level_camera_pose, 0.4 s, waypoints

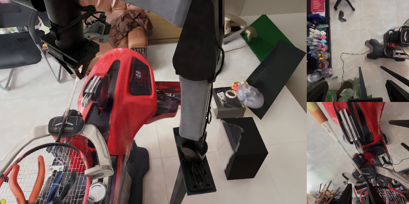R -185 324 356, -17 98 6, 84 18 -51, 25. L -90 268 -285, -44 90 -3, -10 -1 100, 92. Camera 1508, 0 78 63, 100 0 0
R454581339483598506584518449025 L478567179456590497490499600092

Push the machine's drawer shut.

R468590368483598511560519422026
